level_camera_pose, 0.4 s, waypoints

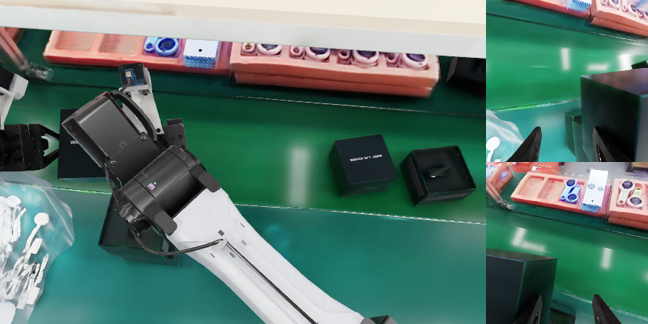R -140 491 304, -17 64 75, 98 4 18, 51. L -311 526 302, 41 76 51, 91 -37 -18, 52. Camera 769, 0 89 46, 100 0 0
R465623326483564575598504518051 L422631325541576551591463482052

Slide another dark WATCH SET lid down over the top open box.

R461623308480570568598512516052 L434626308557571541582450473052
